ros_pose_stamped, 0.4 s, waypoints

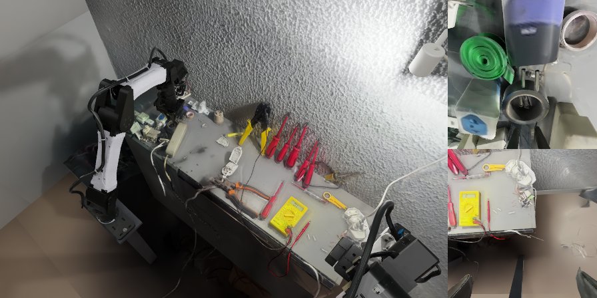R 274 -354 308, 46 2 -89, -1 -100 -3, 92. L 406 420 57, -6 -2 -100, 35 -94 0, 11. Camera -19 -222 986, 41 35 -84, 66 -76 0
right_pose: {position: {x: 0.2738, y: -0.3540, z: 0.3077}, orientation: {x: -0.972, y: 0.010, z: -0.236, w: 0.012}}
right_gripper: {position: 0.0918}
left_pose: {position: {x: 0.4062, y: 0.4199, z: 0.0568}, orientation: {x: 0.984, y: 0.177, z: -0.030, w: 0.005}}
left_gripper: {position: 0.0112}

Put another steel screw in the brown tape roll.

right_pose: {position: {x: 0.2740, y: -0.3540, z: 0.3079}, orientation: {x: -0.971, y: 0.010, z: -0.237, w: 0.012}}
left_pose: {position: {x: 0.3905, y: 0.3335, z: 0.1058}, orientation: {x: 1.000, y: -0.012, z: -0.013, w: 0.000}}
left_gripper: {position: 0.0220}
